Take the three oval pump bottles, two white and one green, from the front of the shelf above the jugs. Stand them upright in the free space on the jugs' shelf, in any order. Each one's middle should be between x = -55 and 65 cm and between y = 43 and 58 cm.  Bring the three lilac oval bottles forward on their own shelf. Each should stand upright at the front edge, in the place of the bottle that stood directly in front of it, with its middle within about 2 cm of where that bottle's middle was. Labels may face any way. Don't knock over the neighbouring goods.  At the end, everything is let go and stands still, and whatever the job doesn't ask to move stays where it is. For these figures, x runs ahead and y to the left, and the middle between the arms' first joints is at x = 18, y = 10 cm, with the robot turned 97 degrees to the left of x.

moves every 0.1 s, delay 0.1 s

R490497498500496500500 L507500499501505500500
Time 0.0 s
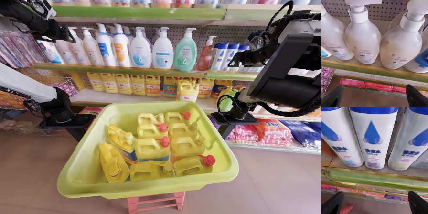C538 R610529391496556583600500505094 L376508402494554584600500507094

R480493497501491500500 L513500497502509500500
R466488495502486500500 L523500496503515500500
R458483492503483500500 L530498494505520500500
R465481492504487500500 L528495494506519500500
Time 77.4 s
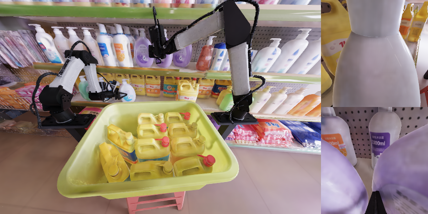C538 R494521442489516598599503511000 L428600432587515547548498412060

R504511511497500494500 L498506500
R502511502497500494500 L498506500
R501511500497500494500 L499506500
R502503492497500495500 L499506500
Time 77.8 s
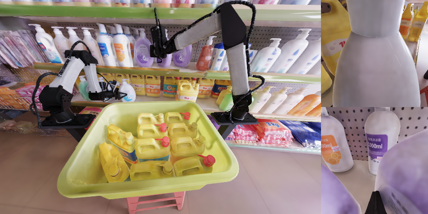C538 R495521446489516598599503510000 L428600432587515547548498412060

R503495484497500495500 L498506500
R504495471498500495500 L498506500
R506492460499501497500 L499506500
R508489450 L499506500
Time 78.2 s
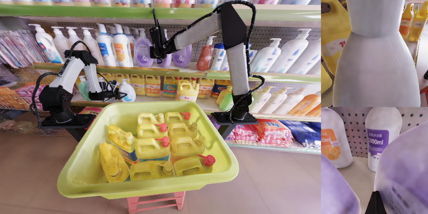C538 R495523445490519598599499511000 L428600432587515547548498412060

R507486445 L498506500
R499487450500499502500 L499506500
R492491457500497502500 L499506500
R480497470500493501500 L499506500
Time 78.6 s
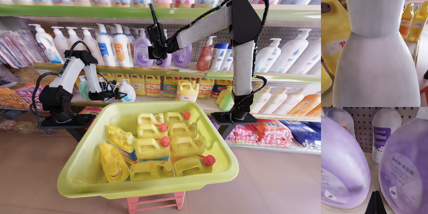C538 R493522430488519597599498513000 L428600432587515547548498412060

R470500480500491500500 L498506500
R464501487500489500500 L499506500
R456503490500487500500 L498506500
R455507489499485499500 L498506500
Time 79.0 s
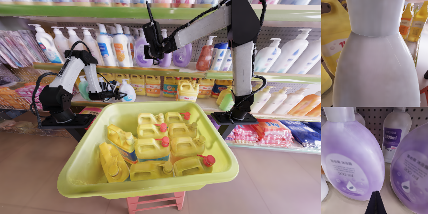C538 R486521426481518597598498519000 L428600432587515547548499412060

R457507487500486500500 L499506500
R462504487500487500500 L499506500
R468501488500489501500 L499506500
R472499488500490501500 L498506500
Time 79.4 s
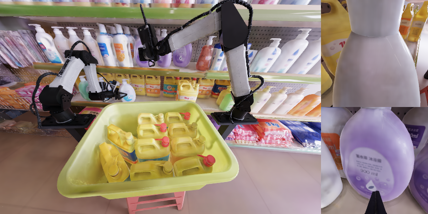C538 R476524426472520594596497529000 L428600432587515547548499412060

R476499488500491501500 L499506500
R478501488500492501500 L499506500
R478502488500493501500 L498506500
R478503488500493501500 L499506500
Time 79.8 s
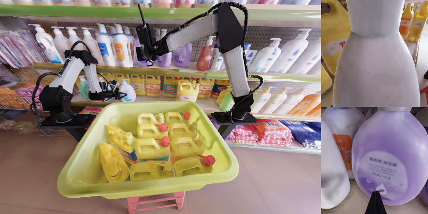C538 R473523426468519593594498533000 L428600432587515547548499412060

R479502488500493501500 L499506500
R480501487500493501500 L499506500
R483500488500494501500 L499506500
R486500488500495501500 L498506500
